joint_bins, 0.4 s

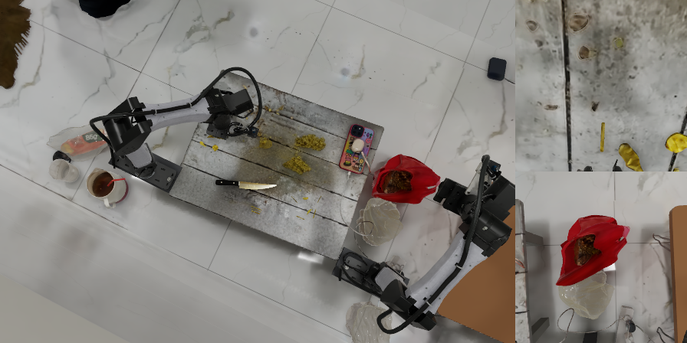R joints -12 78 100 -85 -6 -11, 275 -439 305, 46 2 -89, 2 -100 -2, 92. L joints -39 93 60 -55 0 44, 222 223 56, 4 -2 -100, -99 -13 -3, 10. Camera -85 -43 1428, 16 8 -98, 44 -90 0

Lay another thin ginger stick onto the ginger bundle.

128 128 128 128 128 128 255 128 136 115 149 126 127 24
